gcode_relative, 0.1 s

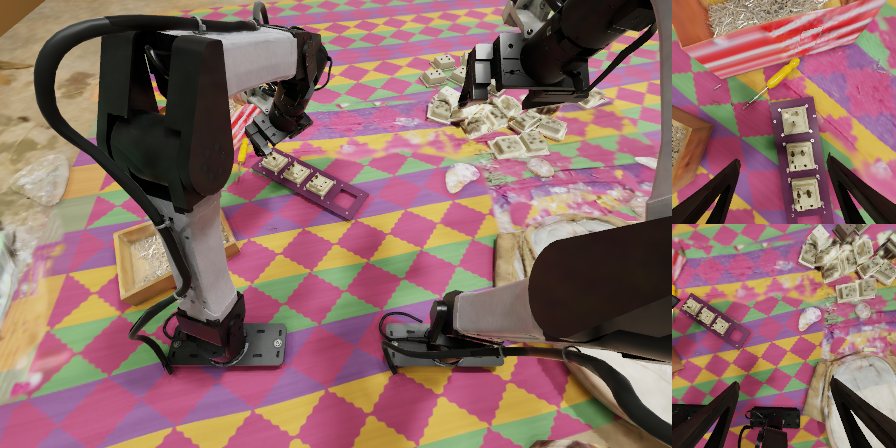R 276 -228 311, 46 3 -89, 3 -100 -2, 92. L 403 138 121, 28 39 -88, 76 -65 -4, 87. Camera -89 3 560, 53 -1 -85, 0 -100 1

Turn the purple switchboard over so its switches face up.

T2 G91 G1 X2.4 Y-1.7 Z-3.1 A0.0 B-0.1 C0.7 S87.2
